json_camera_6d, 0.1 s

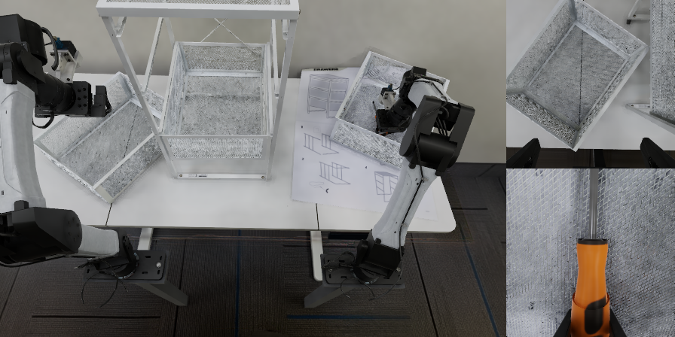R 432 -124 1009, -3 35 94, 100 -1 4, 29. L -372 -134 674, -1 4 100, 100 -1 2, 95. Camera 828, 2 -50 -87
{"right": {"position": [0.432, -0.124, 1.009], "rotation": [-0.020, -0.937, 0.349, 0.999, -0.007, 0.037], "gripper": 0.029}, "left": {"position": [-0.372, -0.134, 0.674], "rotation": [-0.007, -0.999, 0.042, 1.000, -0.007, 0.015], "gripper": 0.095}}

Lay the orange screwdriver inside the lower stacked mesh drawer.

{"right": {"position": [0.432, -0.124, 1.009], "rotation": [-0.020, -0.937, 0.349, 0.999, -0.007, 0.037], "gripper": 0.050}, "left": {"position": [-0.372, -0.134, 0.674], "rotation": [-0.007, -0.999, 0.041, 1.000, -0.007, 0.015], "gripper": 0.095}}
